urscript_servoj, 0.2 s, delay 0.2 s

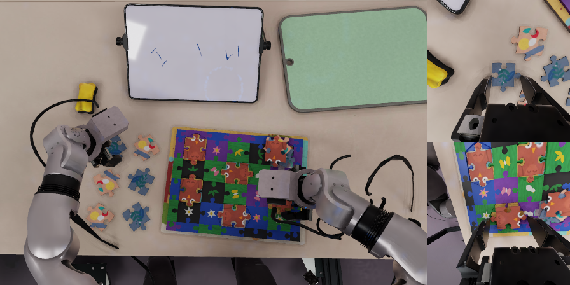R joints -74 -72 74 -20 37 49 47, 243 -141 31, 1 29 -96, 99 -12 -2, 67. L joints -77 55 -78 46 -37 29 -61, 353 222 13, 15 -25 -96, -81 -58 2, 53. Camera 151 -1 859, 24 0 -97, -2 -100 -1
servoj([-1.2916, -1.2540, 1.2866, -0.3554, 0.6531, 0.8490, 0.8250]) # right
rq_move(56) # right
servoj([-1.3434, 0.9655, -1.3606, 0.8051, -0.6394, 0.4996, -1.0686]) # left
rq_move(98) # left

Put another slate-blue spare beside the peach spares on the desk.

servoj([-1.2958, -1.2473, 1.2866, -0.3614, 0.6434, 0.8414, 0.8274]) # right
rq_move(75) # right
servoj([-1.3403, 0.9752, -1.3590, 0.7974, -0.6396, 0.5078, -1.0563]) # left
rq_move(117) # left
